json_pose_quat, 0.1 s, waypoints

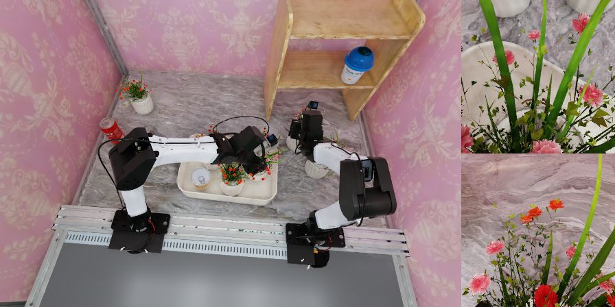R 401 -270 111, 81 -9 -58, -11 -99 0, 66. L 231 -101 108, 31 -54 -78, -87 -50 0, 66. Camera -193 -15 902, 49 2 -87, 7 -100 1
{"right": {"position": [0.401, -0.270, 0.111], "rotation": [0.025, 0.886, -0.051, 0.459], "gripper": 0.066}, "left": {"position": [0.231, -0.101, 0.108], "rotation": [0.165, 0.817, -0.474, 0.285], "gripper": 0.066}}

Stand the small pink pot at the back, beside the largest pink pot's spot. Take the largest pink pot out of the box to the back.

{"right": {"position": [0.400, -0.270, 0.111], "rotation": [0.025, 0.886, -0.052, 0.460], "gripper": 0.062}, "left": {"rotation": [0.164, 0.816, -0.475, 0.285], "gripper": 0.063}}
